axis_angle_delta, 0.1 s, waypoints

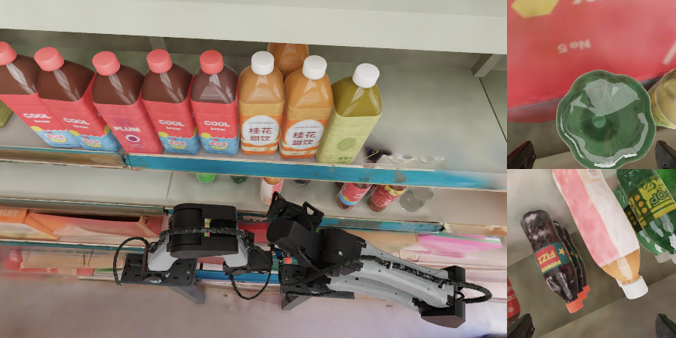R 166 -133 517, 87 16 -47, 7 90 43, 91. L 151 36 258, 72 19 -67, -7 98 20, 91. Camera -146 -45 1236, 49 2 -87, 6 -100 1

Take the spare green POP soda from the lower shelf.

right position: 0.0 0.0 0.0; rotation: -0.74 -0.06 -0.67 0.4; gripper: 9.1
left position: 2.5 0.7 -2.0; rotation: 0.96 -0.17 0.23 1.9; gripper: 9.1
